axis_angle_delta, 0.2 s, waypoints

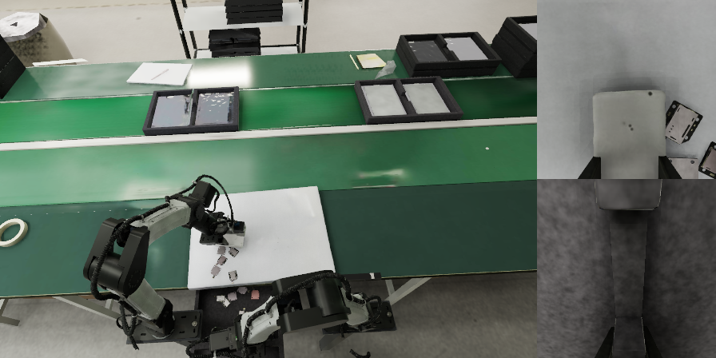R -48 22 -72, 0 -2 -100, 100 0 0, 18. L 254 106 43, -2 -43 -90, -98 17 -5, 39. Camera -149 -43 958, 57 0 -82, -4 -100 -3

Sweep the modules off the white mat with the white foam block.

right rotation: 0.94 0.10 -0.32 0.1; gripper: 0.0
left position: -3.7 0.5 -1.0; rotation: 0.38 0.87 0.31 3.7; gripper: 0.0
